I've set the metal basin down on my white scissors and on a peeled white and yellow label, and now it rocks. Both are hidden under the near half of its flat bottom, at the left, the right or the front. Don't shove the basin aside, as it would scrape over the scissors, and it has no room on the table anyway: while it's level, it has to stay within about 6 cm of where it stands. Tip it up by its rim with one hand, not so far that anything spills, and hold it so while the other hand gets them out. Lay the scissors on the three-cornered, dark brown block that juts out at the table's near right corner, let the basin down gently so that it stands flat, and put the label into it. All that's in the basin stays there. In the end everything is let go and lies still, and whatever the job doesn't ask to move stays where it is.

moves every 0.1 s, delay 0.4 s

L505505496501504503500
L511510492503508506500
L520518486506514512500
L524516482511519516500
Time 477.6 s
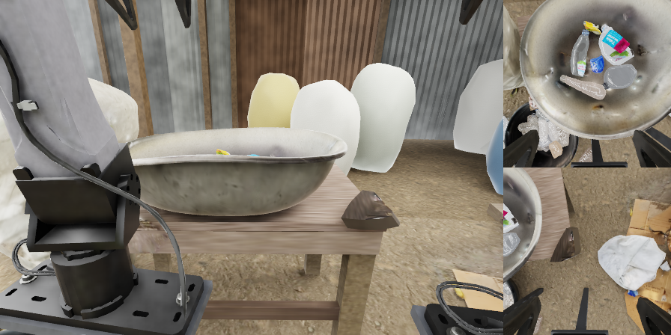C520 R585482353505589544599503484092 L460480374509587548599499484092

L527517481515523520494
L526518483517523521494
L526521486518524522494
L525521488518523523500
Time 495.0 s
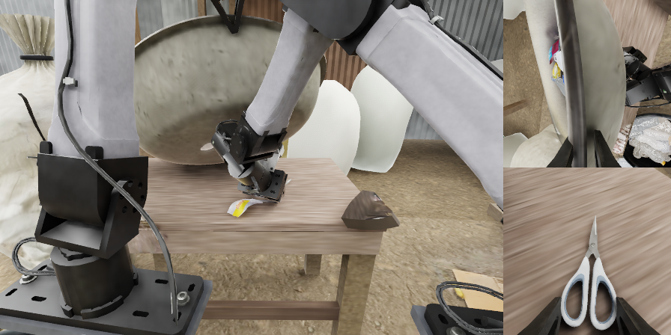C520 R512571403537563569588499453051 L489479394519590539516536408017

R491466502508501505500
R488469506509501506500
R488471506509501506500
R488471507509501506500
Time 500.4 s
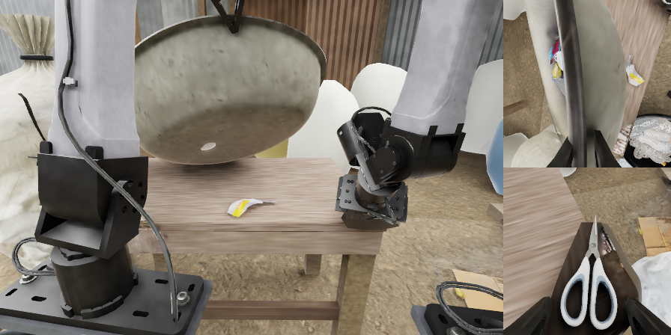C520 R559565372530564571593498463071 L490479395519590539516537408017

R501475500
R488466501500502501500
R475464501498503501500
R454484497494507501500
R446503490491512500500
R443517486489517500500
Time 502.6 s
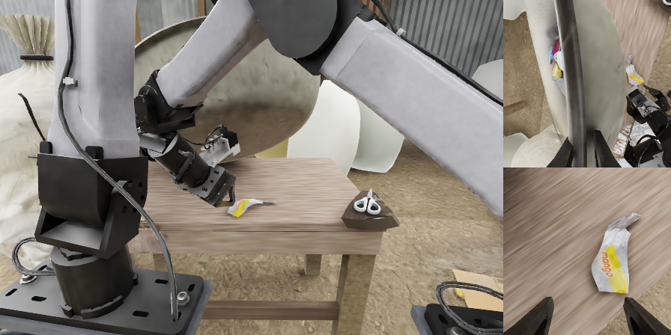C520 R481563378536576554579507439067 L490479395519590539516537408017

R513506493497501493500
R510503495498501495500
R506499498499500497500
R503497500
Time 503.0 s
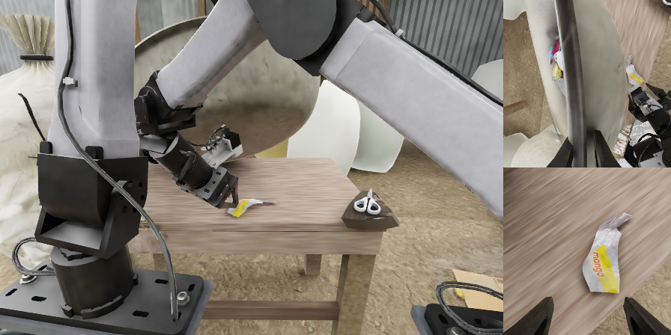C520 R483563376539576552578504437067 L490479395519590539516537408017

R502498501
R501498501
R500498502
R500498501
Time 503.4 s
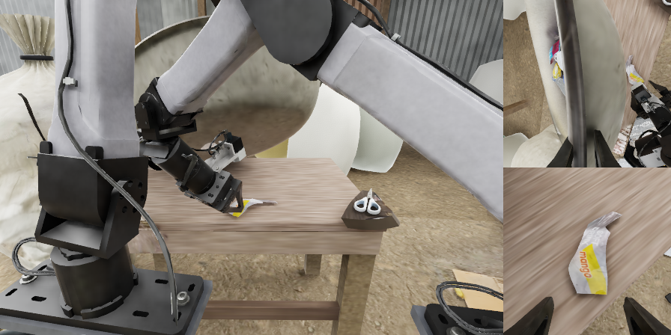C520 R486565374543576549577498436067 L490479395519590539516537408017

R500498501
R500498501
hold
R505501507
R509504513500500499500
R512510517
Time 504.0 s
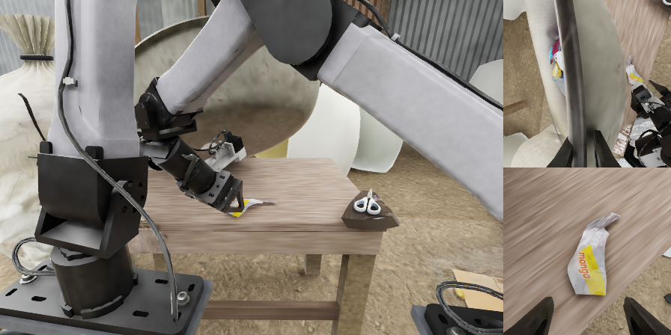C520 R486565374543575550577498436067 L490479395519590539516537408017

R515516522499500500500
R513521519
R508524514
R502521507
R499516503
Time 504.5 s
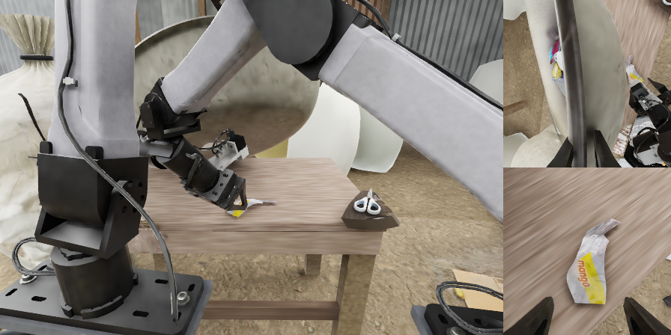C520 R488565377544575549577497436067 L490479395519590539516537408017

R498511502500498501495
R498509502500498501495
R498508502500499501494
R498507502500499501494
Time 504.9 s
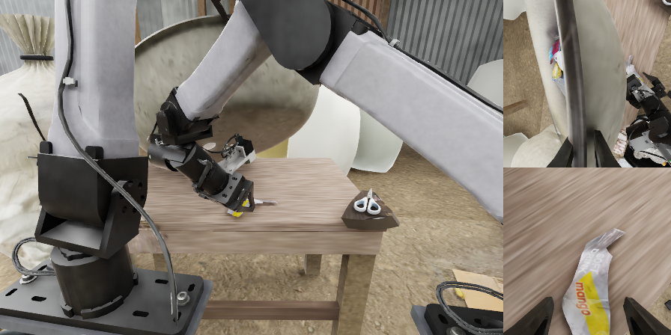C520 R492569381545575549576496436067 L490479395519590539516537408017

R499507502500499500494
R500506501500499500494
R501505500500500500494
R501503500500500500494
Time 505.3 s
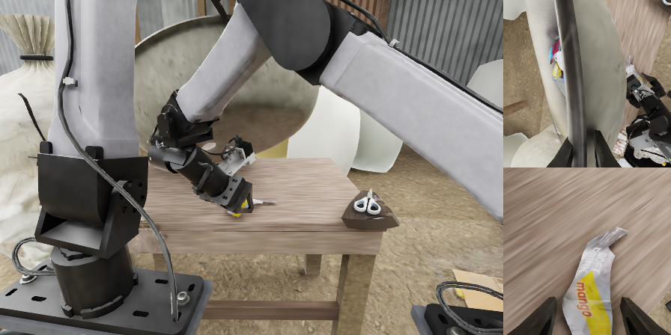C520 R492570381544575549577496436061 L490479395519590539516537408017

R500500501500500500494
R500500500500500500494
R501500500500501500494
R501500500500501500494
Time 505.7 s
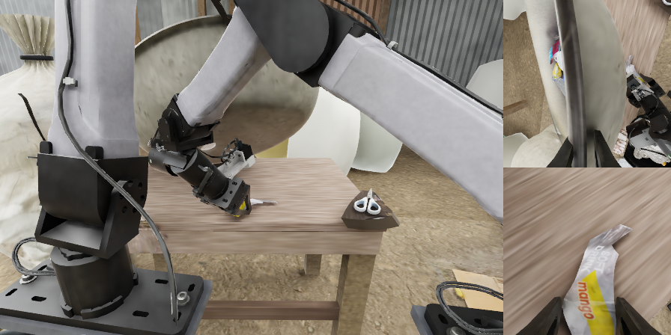C520 R491571381544575550578496437052 L490479395519590539516537408017

R500500500500500500494
R500499500500500500494
R500499500500501500494
R500499500500501500494
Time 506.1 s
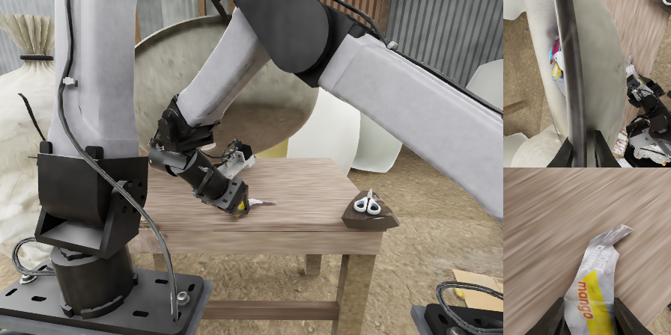C520 R491571381543575550578497437042 L490479395519590539516537408017

R500499500500500500495
R500499500500500500495
R501490496500500500507
R502480492
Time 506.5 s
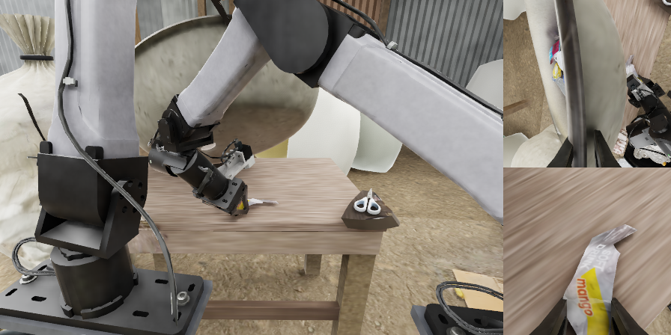C520 R491571381544575550578497437038 L490479395519590539516537408017

R504474485
R506469479
R504469483
R497470490502500503500
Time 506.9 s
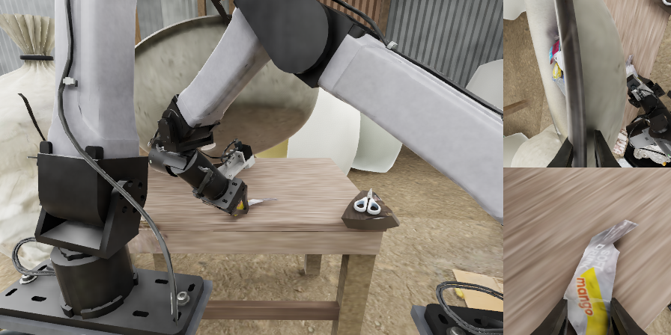C520 R491571381544575550578497437037 L490479395519590539516537408017

R493474496502500504500
R494478496502500503500
R495479496502500503500
R494479497502500504500
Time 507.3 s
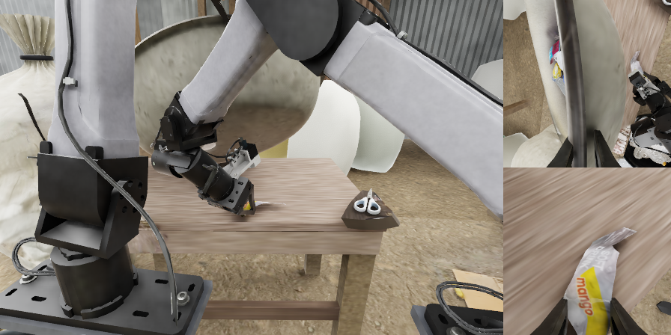C520 R495570378547575548577492437037 L490479395519590539516537408017

R494480498502500504500
R495485499502500503500
R498495498
R501502498
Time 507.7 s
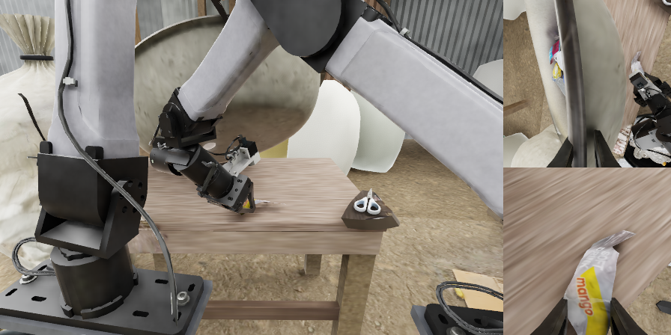C520 R495568377546575548577493437037 L490479395519590539516537408017

R502505498
R501503499
R500503500
R500503500
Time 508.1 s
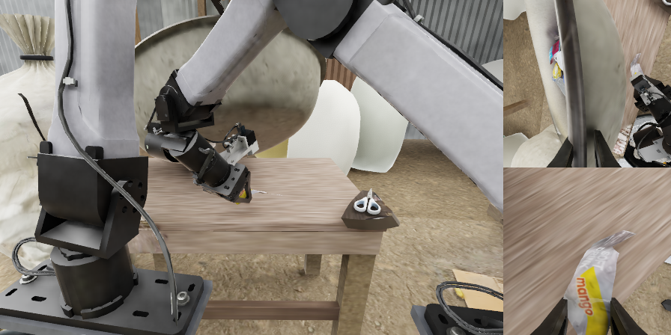C520 R493562377544575550577497437037 L490479395519590539516537408017

R500502500
R500502500
R500502500
R500502500
R500502500
R500502500
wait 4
R512499502500498500500
R525496503500496500500
R543489506501492501500
R551476517503490505500
R555469524506487507500 L502506493502500501490
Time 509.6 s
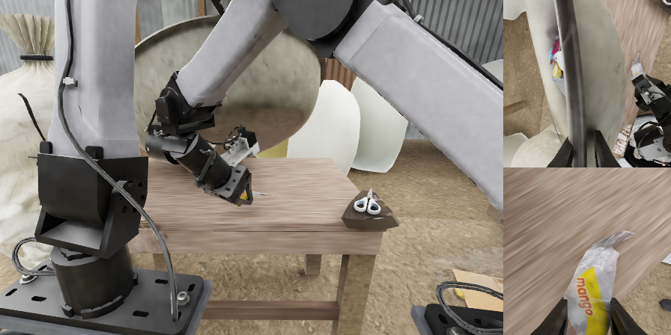C520 R494563376544575549577496437037 L490479395519590539516537408017

R553470527507483508500 L504512486504500501490
R551473523507478506500 L504517479506499502490
R550475521506473505500 L505516474508499501490
R547473520507469505500 L505515474509498500490
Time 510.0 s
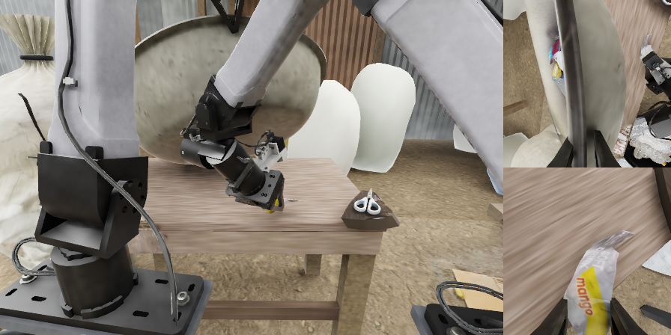C520 R513564373545576547580490440037 L490479395519590539516537408017

R544470521508466505500 L505515475510497500490
R539465521509463504500 L506517477510497500490
R535462521509460503500 L505518478511497500490
R526456520508458502500 L505521479512496500490
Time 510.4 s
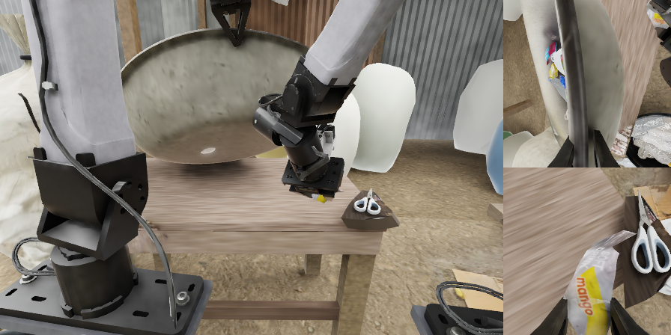C520 R537559372535579550587491452037 L491486389516589543512541410016

R519452517508456502500 L505523479513496501490
R507450514507456501500 L505525479514496501490
R501450509505457501500 L505527479515495501490
R493450511505462501500 L504530480516495501490
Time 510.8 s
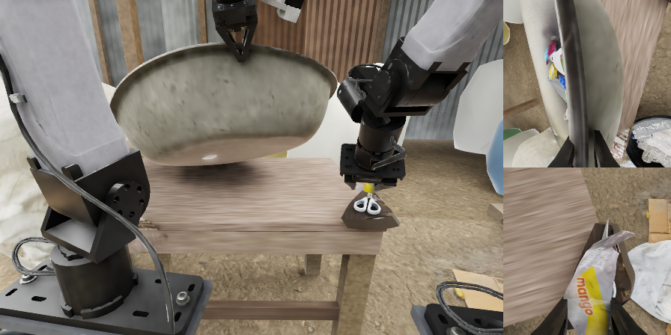C520 R555554372520581555596496471037 L493492381515586549510548413016

R491452510505467501500 L503532481517494501490
R488453508505469501500 L502533483518494501490
R489453507504470501500 L502534485518493501490
R486451509505469501500 L501535487518492501490
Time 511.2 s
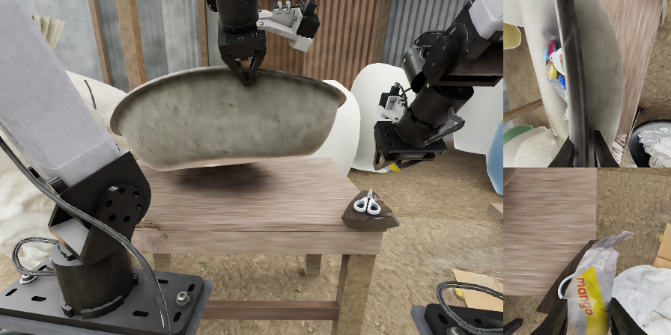C520 R565542375497581559600500506037 L497504370513581558506558418016

R483452510504468500500 L499536488519492501490
R476461511502467501500 L496534490519491501490
R471470512500468501500 L493531491519491501490
R462478514499469501500 L491525495517490501490
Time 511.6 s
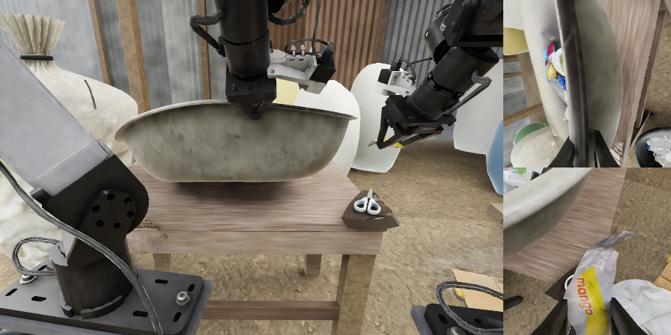C520 R565530376481581556595501531037 L500517361512573567501568426016

R455480516500469501500 L490522499517490502490
R449483519501469501500 L488518502515490503490
R448484521501471501500 L486515503514490503490
R454487520501474502500 L484513503513490503490
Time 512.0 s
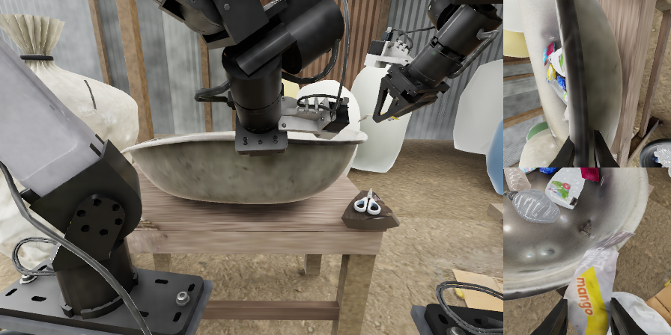C520 R560519380468581548583500555037 L504529354513564575500576435016

R460488518501478502500 L484513503513490503490
R474490511501485503500 L482509505512490502490
R484491507502490503500 L481504506511490501490
R490492505503494504500 L479500507510489501490
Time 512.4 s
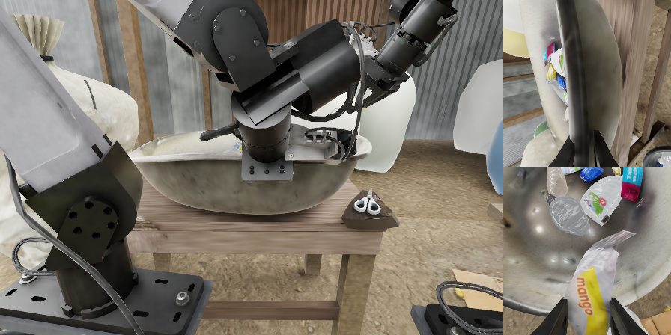C520 R546516385458584535565501576037 L506535352513559580499580440015

R492492506503495504500 L479500507510489501490
R492491507504495504500 L478500507509489502490
R492491508504496504500 L478500507509489502490
R493492508504496504500 L478499508509489502490
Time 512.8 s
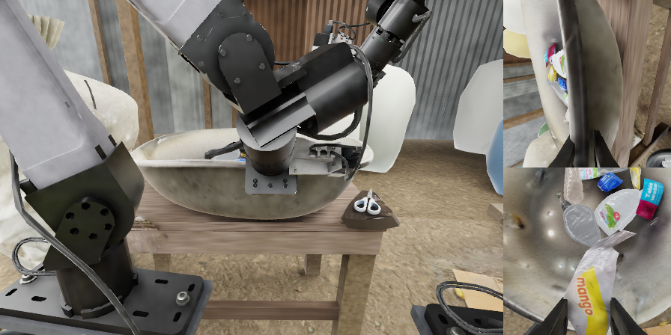C520 R539516387455585528555502583037 L507538351513557581497582443015

R495495506503498503500 L479498508508490502490
R497498504 L482497507507492502490
R499499503 L485497506506494503490
R500499503 L488496505505495503490
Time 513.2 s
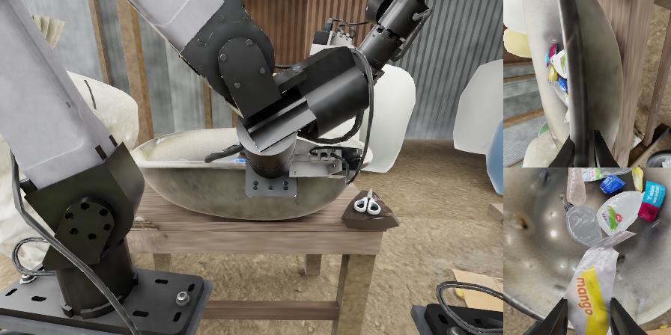C520 R538514387453584528553502585037 L507539351512556582498583444015

R500499503 L491496504504497504490
R500500503 L493496503503498504490
L494496503503499504490
L495497502502499504490
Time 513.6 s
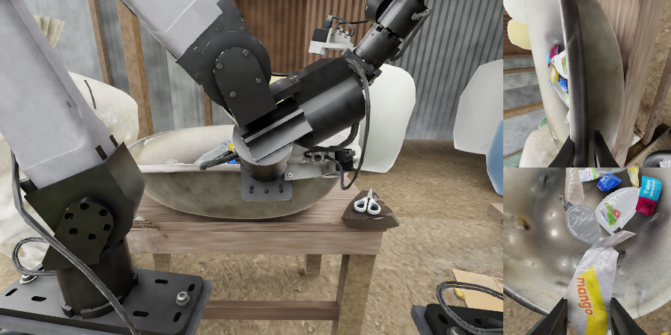C520 R537514388450582527552503586037 L504539352509553585503585447016

L496498502501500504490
L498499501501501503490
L499499500500501503490
R501501499 L499499500500501503490
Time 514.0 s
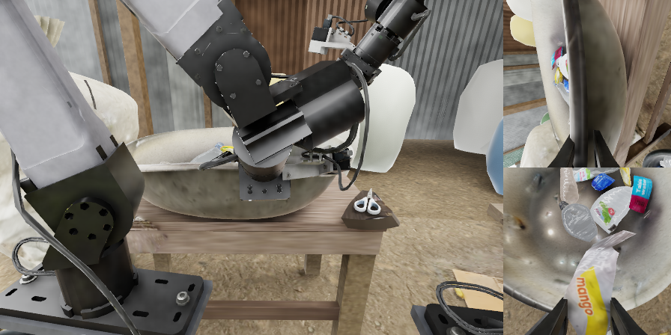C520 R537513389450582529552501586037 L503538353506551586504586449016

R501501499 L499499500500501503490
R501501499 L499500500500501503490
L499500500500501503490
R491505498499495499500 L499499499500501503536
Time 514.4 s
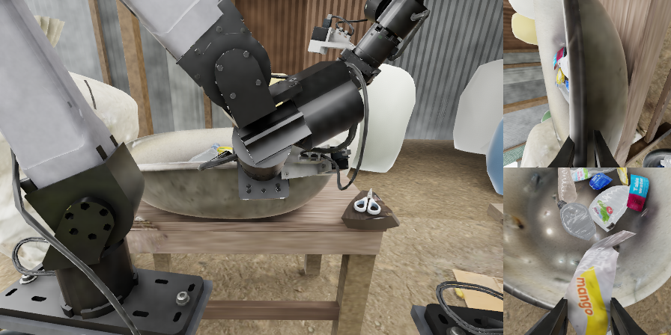C520 R537513389450582529551501586037 L502538353505550586504586450016

R482510497499490499500 L499499499500501503536
R465517495499481499500 L502503496497502501524
R454521494500474500500 L506513492491505500500
R445524494501469501500 L506510484485505500500
R441525493501466501500 L506506477480505500500
R442533492501466502500 L503499469475505499500
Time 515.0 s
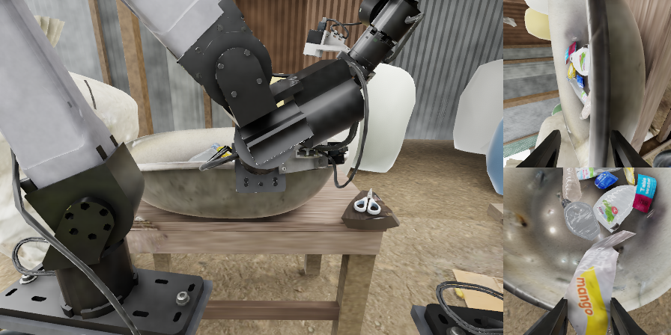C520 R534516388449583525547502588037 L500534355501542591503591458050

R444539491501467502500 L498499462471505498500
R454549489500472502500 L484498460473504499500
R461554493501477502500 L472495461476503500500
R470556497502482503500 L467502464477503502500
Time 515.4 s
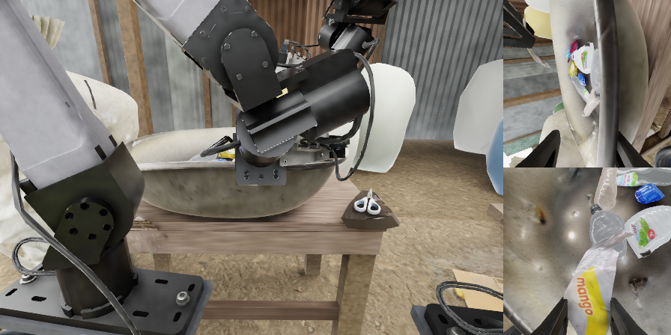C520 R518524387445583511522502597037 L500532355499543590501590457051

R474557500503486503500 L466510466477502505500
R481552501503490503500 L477519471479502506500
R485547499502492503500 L486524475480502506500
R492539497501495502500 L492526479481502504500
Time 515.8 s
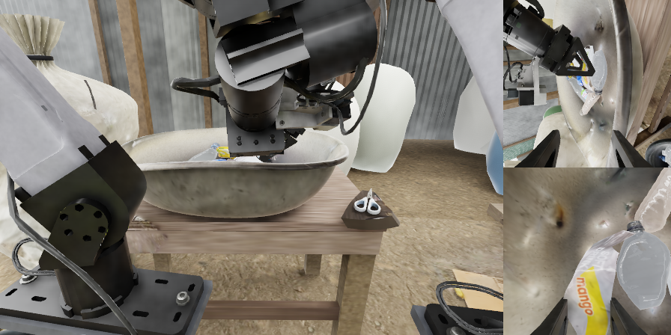C520 R501541383445583492492505600037 L499521349505550586506586450051

R496534496500496502500 L496525480481502502500
R499523495499497502500 L499525480481502501500
R500514494498498502500 L500524480482502501500
R500508492498498501500 L501523482483502500500
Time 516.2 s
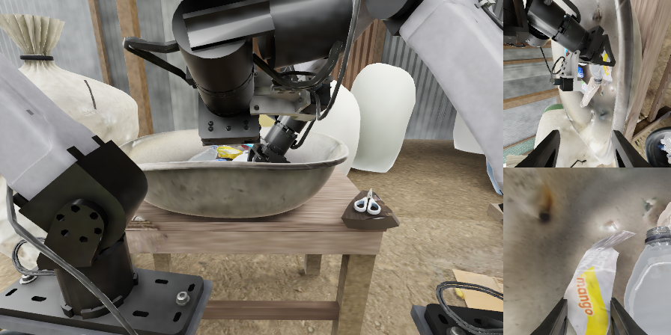C520 R494560384445583488480501598037 L491517345503553585504585447051

R501506491497499501500 L502520484485502500500
R502506490496499501500 L502517486486502500500
R502505490496499501500 L502515488489502500500
R501504492497499501500 L503512491491502500500
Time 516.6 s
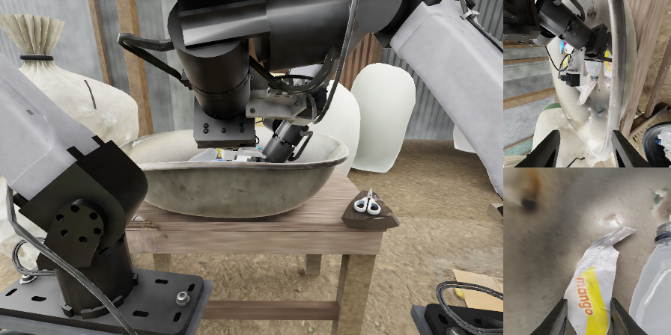C520 R493565385445583489479499598037 L490519344502556583503583444051

R501503494 L503509493493501500500
R502503496 L502506495495501500500
R502502497 L501504498
R501502497
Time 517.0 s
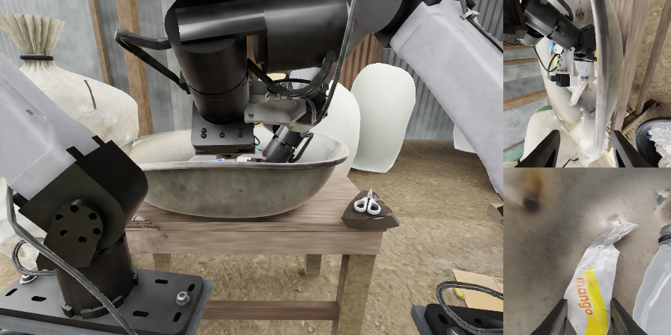C520 R493566384444582488478499598037 L490521342503562578502578438051

R501502497
hold
hold
hold
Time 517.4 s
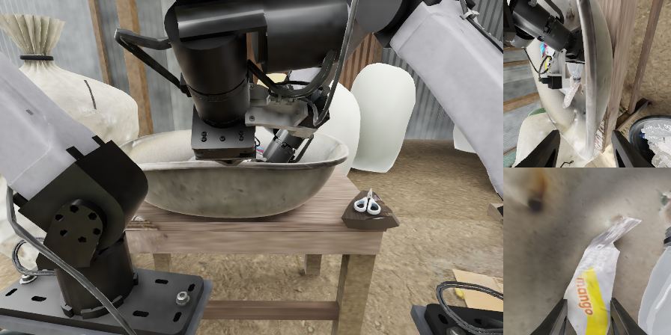C520 R493566383444582487477500597037 L491523340504566575502575433051

hold
R500500500499500499522
R500500500499500499522
R501500501500500499512
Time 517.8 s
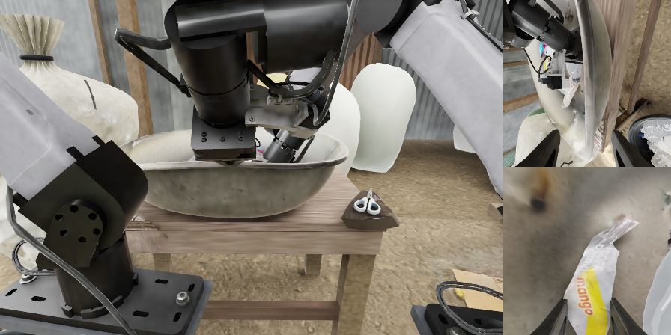C520 R493567382444582486477500597037 L491523340504567574502574433051

R501498502
R500497503
R500497503
R500485503
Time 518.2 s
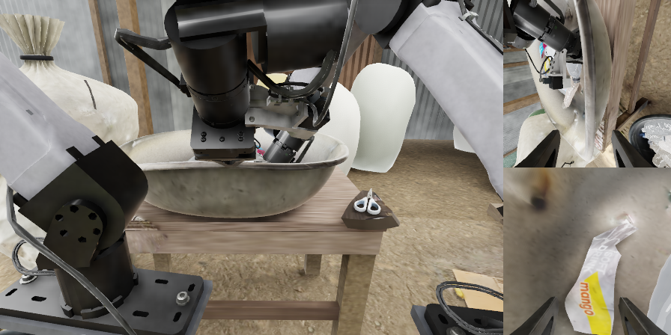C520 R493567382444582486477501597058 L491523340504567574501574433051

R500472503
R502450504
R504429506
R508407508504500501500
R513395508505500501500
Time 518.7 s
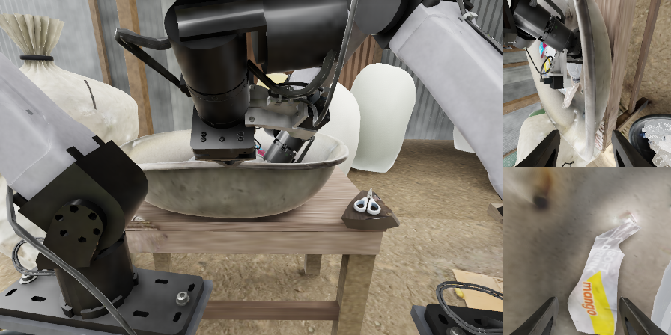C520 R494567381445582484477503597058 L491523340504567574501574433051

R518399505504500501500
R521411498
R519431492
R515445489
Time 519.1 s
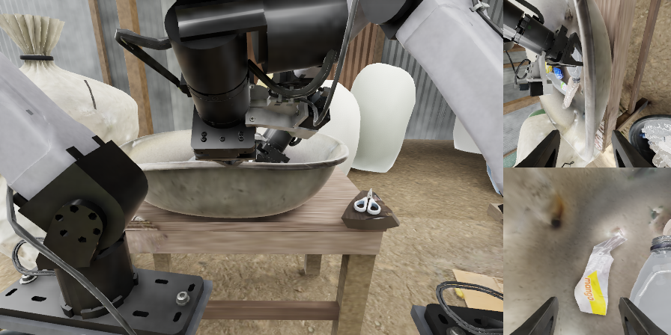C520 R493552383445582484477504597058 L491523340504567574501574433051

R511463488
R508475490
R506485493
R504486497
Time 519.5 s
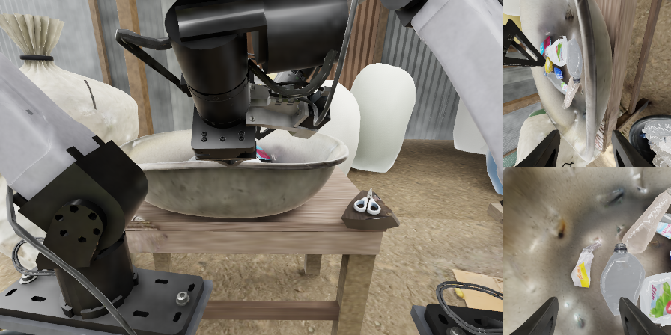C520 R497528387444582487477500597058 L491523340504566575501575433051

R503486499
R503485501503501501500
R502486501503501501500
R501486501503501501500
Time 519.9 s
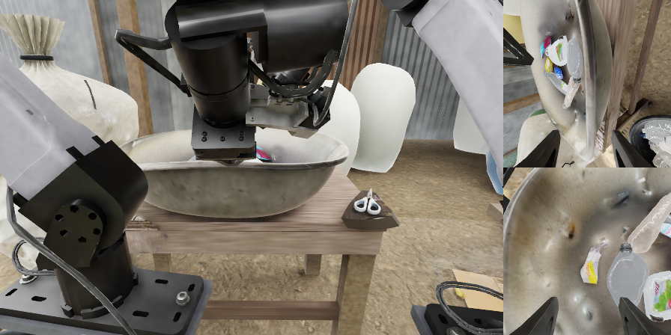C520 R499524385445582483476504597058 L491523340504566575501575434051

R500488500503500501500
R500491500
R500496500
hold
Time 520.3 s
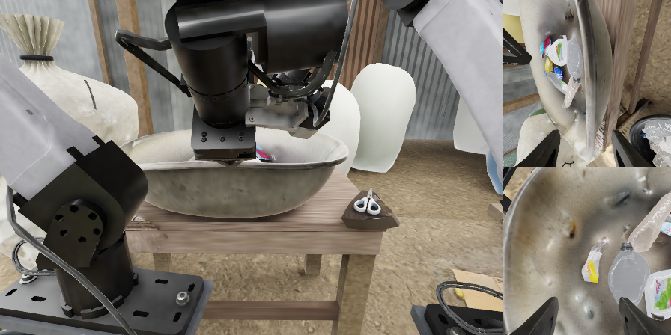C520 R500523384445582483477504597058 L491523340504566575501575434051

R500502500
R500503500
R500502500
R500502500
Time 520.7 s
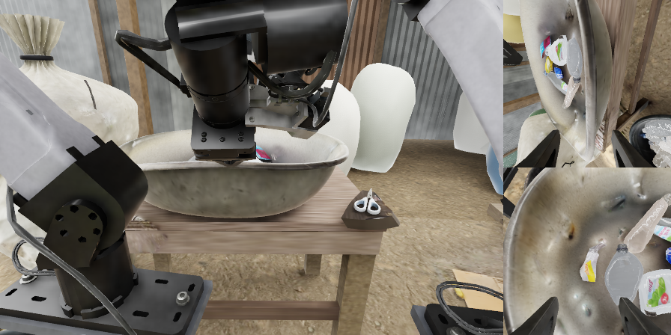C520 R500520385444582486477501597058 L491523340504566575501575434051

R500502500
R500502500
R500502500
R500502500
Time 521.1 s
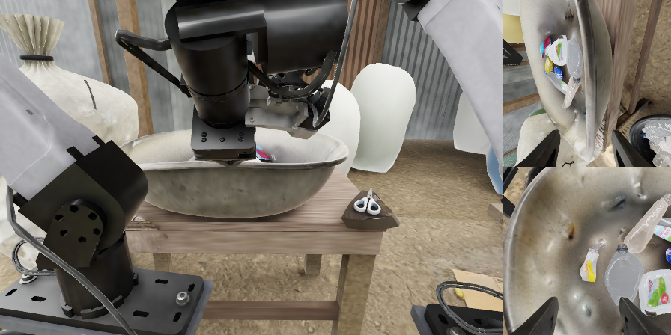C520 R500520385444582486477501597058 L491523340504566575501575434051

R500502500
R500502500
R500502500
R500502500
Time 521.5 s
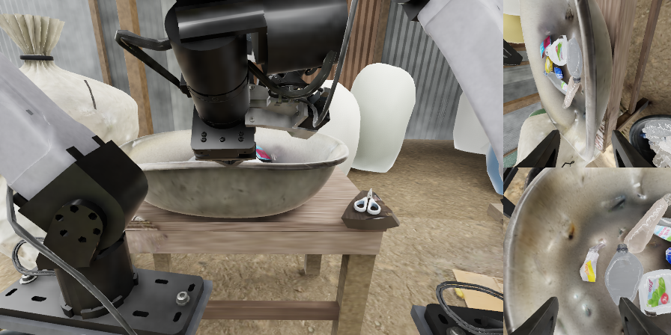C520 R500520385444582486477501597058 L491523340504566575501575434051

R500502500
hold
hold
hold
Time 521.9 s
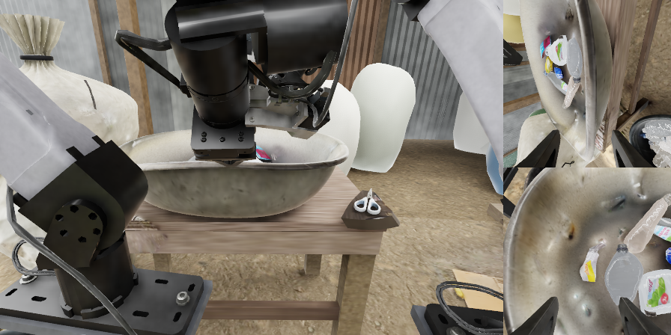C520 R500520385444582486477501597058 L491523340504566575501575434051

done
